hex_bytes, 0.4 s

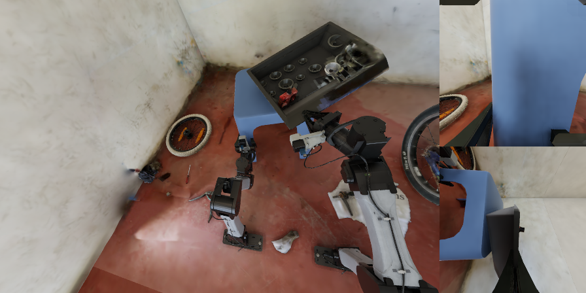R 127 487 379, -50 2 87, -1 -100 1, 4. L -111 755 529, 9 -25 97, 100 1 -9, 60. Camera 998, -27 81 52, 95 32 0

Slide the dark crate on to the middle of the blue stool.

7A880779D7F188C7FDFFF8008008008008008008C4
